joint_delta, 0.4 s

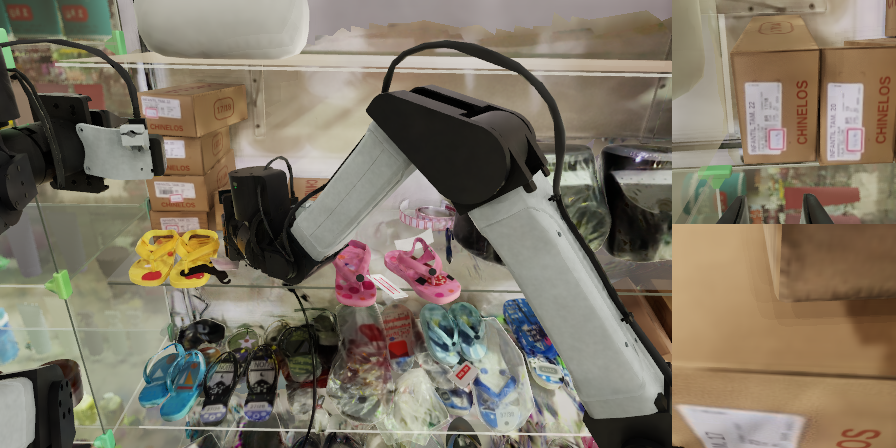R joints 54 130 78 45 30 94, 420 174 62, 90 41 -11, -10 -5 -99, 59. L joints 18 35 28 7 30 90, 287 275 224, 98 -21 -1, 0 0 -100, 21. Camera -245 8 336, 92 0 -40, 1 -100 2

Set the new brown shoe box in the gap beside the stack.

R500508505501505514489 L500500500500500500498
